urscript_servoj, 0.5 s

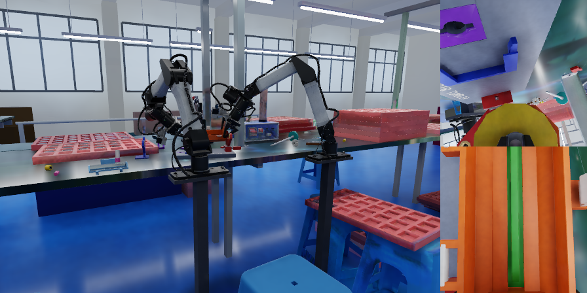R joints 48 111 82 -28 -1 -29, 323 58 106, 35 43 -83, 93 -27 25, 68. L joints 8 120 91 -72 47 -55, 373 241 99, -3 -74 -67, 94 -26 24, 9. Camera -882 649 288, 89 -42 -18, -43 -90 0
servoj([0.8449, 1.9321, 1.4267, -0.4845, -0.0226, -0.5055]) # right
rq_move(71) # right
servoj([0.1422, 2.1022, 1.5867, -1.2579, 0.8149, -0.9677]) # left
rq_move(230) # left

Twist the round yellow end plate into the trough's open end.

servoj([0.8501, 1.9330, 1.4288, -0.4861, -0.0159, -0.5001]) # right
rq_move(180) # right
servoj([0.1039, 2.0614, 1.5371, -1.1907, 0.8324, -1.0279]) # left
rq_move(255) # left
